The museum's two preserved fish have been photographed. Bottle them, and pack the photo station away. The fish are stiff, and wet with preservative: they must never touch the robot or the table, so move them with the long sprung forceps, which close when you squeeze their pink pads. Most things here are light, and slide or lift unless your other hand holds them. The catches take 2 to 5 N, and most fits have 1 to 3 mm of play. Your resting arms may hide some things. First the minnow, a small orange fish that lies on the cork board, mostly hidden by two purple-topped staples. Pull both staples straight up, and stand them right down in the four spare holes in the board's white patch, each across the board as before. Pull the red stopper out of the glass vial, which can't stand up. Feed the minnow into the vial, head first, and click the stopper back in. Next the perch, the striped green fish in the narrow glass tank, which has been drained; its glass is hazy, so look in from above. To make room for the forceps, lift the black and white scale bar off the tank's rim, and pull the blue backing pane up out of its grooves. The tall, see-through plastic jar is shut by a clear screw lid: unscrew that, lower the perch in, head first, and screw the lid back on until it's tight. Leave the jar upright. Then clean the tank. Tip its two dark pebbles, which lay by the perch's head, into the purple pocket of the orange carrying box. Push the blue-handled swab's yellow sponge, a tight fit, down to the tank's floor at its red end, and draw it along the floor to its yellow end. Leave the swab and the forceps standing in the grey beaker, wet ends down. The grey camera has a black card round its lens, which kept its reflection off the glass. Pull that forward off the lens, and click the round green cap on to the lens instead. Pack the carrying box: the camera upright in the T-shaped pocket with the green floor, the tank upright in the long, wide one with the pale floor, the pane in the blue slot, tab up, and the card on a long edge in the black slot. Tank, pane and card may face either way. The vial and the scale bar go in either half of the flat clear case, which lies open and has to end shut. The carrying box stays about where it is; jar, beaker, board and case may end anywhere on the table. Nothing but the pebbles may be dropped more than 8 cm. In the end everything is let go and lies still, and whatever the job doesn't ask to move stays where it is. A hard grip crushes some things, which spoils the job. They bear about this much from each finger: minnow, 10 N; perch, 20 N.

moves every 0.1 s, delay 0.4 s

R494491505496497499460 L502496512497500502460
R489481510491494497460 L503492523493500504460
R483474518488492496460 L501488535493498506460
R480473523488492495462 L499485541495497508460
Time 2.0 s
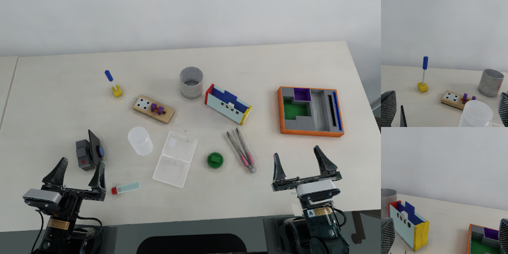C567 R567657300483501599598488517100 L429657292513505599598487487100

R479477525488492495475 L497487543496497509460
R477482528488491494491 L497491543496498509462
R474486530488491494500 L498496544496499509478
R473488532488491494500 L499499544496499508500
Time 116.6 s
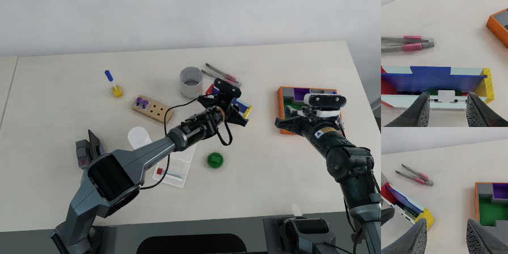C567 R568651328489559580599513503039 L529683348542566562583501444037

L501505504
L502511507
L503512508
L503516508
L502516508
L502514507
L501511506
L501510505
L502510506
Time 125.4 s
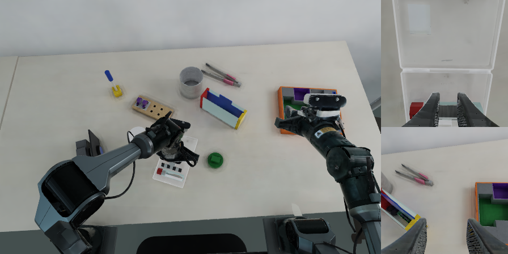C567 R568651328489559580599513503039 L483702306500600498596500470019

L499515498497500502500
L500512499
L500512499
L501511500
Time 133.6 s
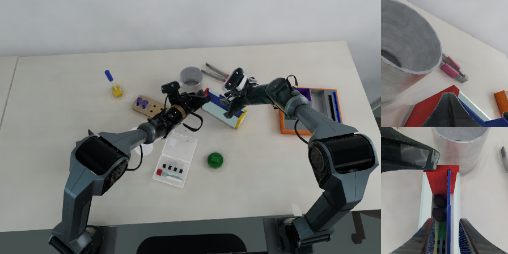C567 R526690357445576535555502583024 L507693365553539575574435481000

R501504499 L497537488491501507500
R501503499500501499476 L497539487490501508500
R501502499500501499476 L497541486489501508500
R500500500500500500490 L496544485489501509500
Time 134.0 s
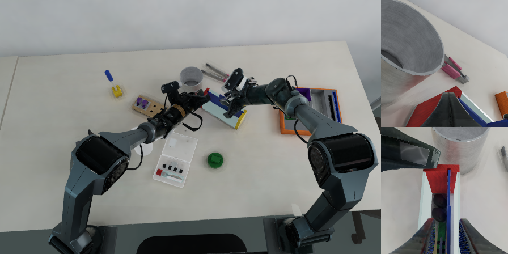C567 R526690357445576535555502583024 L507693365553539576574435482000

L495546484488501509500
L495548483488501509500
L495548483488501510500
L495548483488501509500
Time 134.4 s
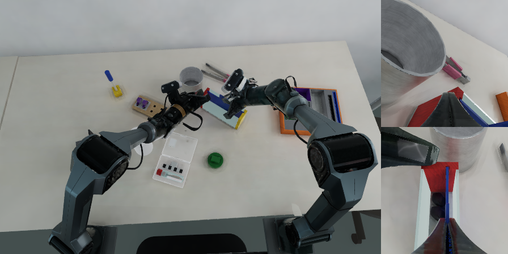C567 R526691357446576535556501583003 L507694366553539576574435482000

L495548483488501510500
L495548482488502510500
L495548482488502510500
L494548482488502510500
L494548482488501510500
L494548482488501510500
L494548482488502510500
R500494500 L495548482488502510500
R501489500 L494548482488501510500
R500483500 L494548482488502510500
R500478499 L494548482488502510500
R499470499 L494548482488501510500
R499461500 L494547482488501510500
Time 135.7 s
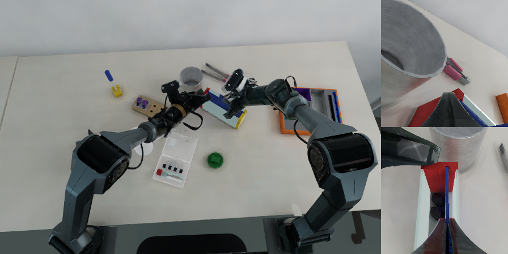C567 R526691357446576535556502583003 L507694366552539576574434483000

R498454501 L496540482490502509500
R498452502 L499516490496502504500
R499452502 L503492501
R500452502503501500498 L504486505503500497500
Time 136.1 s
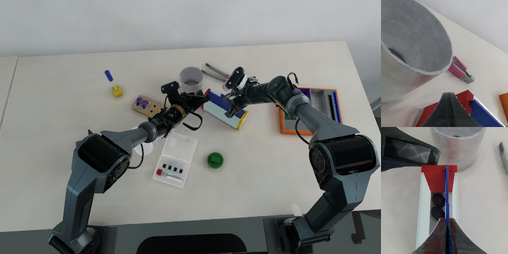C567 R527688357447578534556502583003 L506699365551544574576436486000

R513457507503505500498 L503486505503500497500
R525463511502509500498 L503488504503500497500
R526474511502508500498 L502491504502500498500
R534482513502510499498 L501494503
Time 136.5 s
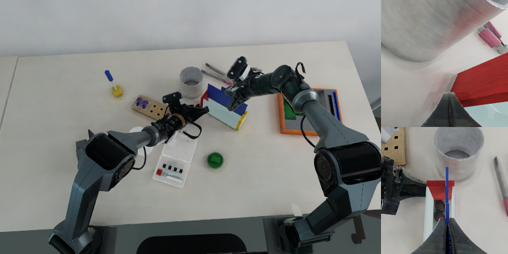C567 R527676357446578533555504583003 L505710359548555568581442491000

R538488513502511499498 L501496502
R543489514502513499498 L501497501
R534489512502510499498
R535489510502510499498 L500491504502499498500
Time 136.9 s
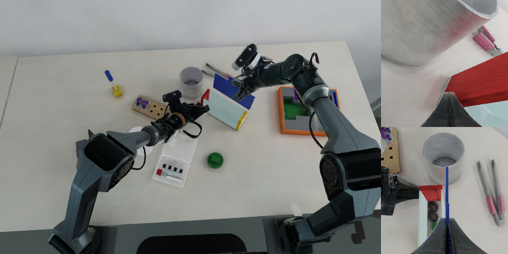C567 R532667360448577536561504579003 L505708360549554569580440490000

R538491510502511499498 L500482507504499496500
R543493510501513499498 L501475510506498495500
R536493509502510498498 L500479508505498496500
R536493508502510498498 L500478507505499496500
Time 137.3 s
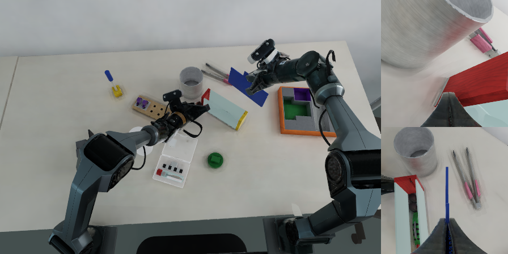C567 R544666364454578542570503571003 L506707360549553569579440489000

R539495507501511498498 L498475507504499496500
R544496507501513499498 L498471508505498495500
R537496507501511499498 L498477506504498496500
R537497505501511499498 L494481500
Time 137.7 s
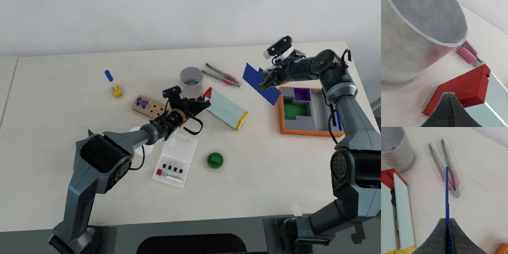C567 R556666366459579546578503563003 L507701362551547572577437486000

R541499504501511498498 L490483495500499501500
R545500504501512498498 L486483492
R538499504501510498498 L487491492498499503500
R538499503501511498498 L477495496498497505500
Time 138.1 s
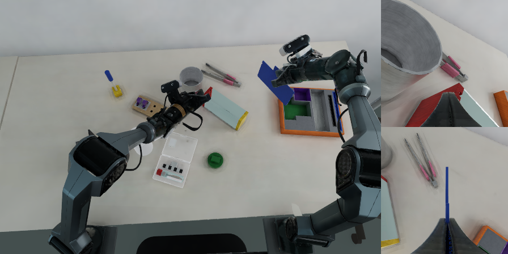C567 R567666368466580550585503553003 L507691365553539575573434483000

R541499502502512498498 L468495499498496508500
R546500501502513498498 L460492502499494509500
R539499501502511498498 L467496502499495508500
R539501498501511498498 L467498501498495507500
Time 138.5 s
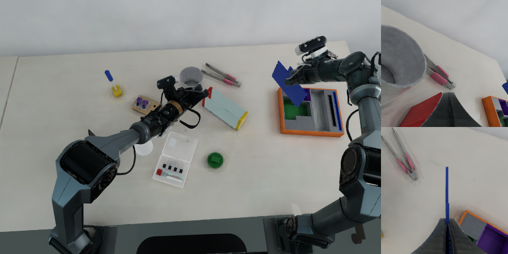C567 R579668368472581552590504544003 L505682363553536577573434481000

R541501497501512498498 L465499500498495508500
R546502495500513498498 L460498500498494509500
R538502496501511498498 L468500499498495507500
R538502495501511498498 L480506498497497505500
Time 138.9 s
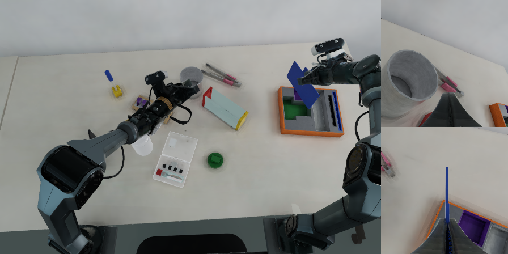C567 R591669367478581554594503533003 L496676364548537580577439482000

R541502494501511498498 L490511497496498503500
R545504491500513498498 L494513497495499503500
R538503492500511498498 L495513496496499503500
R537503491501511497498 L496512496496499502500
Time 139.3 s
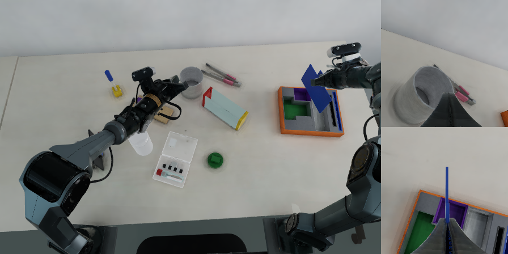C567 R603670365485582555598503522003 L486672365541538583581444485000

R538504490501511497498 L497511497496500502500
R539506489501511498498 L497509497497500501500
R535507489500510498498 L498506498
R528509491500508498498 L499504499
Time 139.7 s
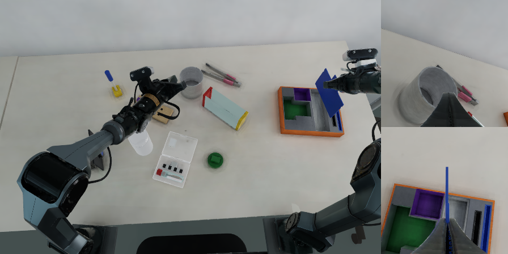C567 R614672362492583555599503510003 L485672365540540582582445486000

R522510493500506498498
R518510494500505498498
R516509496500504498498
R514506497501504498498
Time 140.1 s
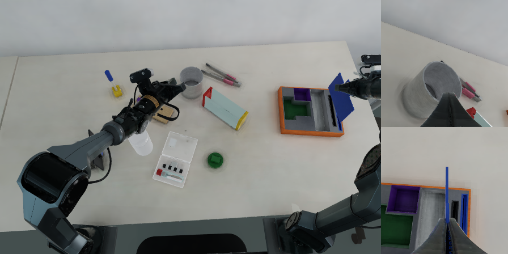C567 R625674359498583556600503500003 L484674364540542582583445488000

R511503498501503498498
R508504499
R506505501
R505507501
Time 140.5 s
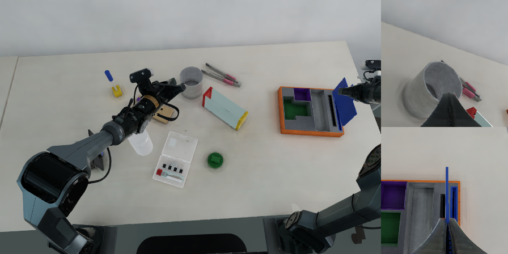C567 R629678357500584555600503495003 L484674364540542581583445488000

R505507501
R505504501
R505501502
R505498502
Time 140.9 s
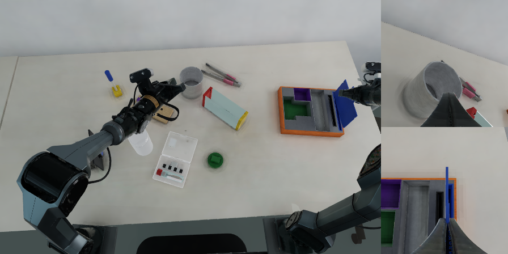C567 R630680356501584554600502494003 L484674364540542581583445488000

R505498501
R505498501
R505498501
R504499501
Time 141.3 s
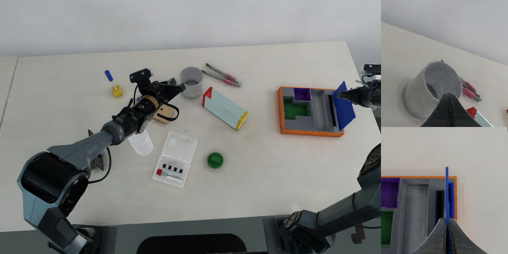C567 R630682356501584554600502494003 L484674364540542581583445488000

R503499501
hold
hold
hold
hold
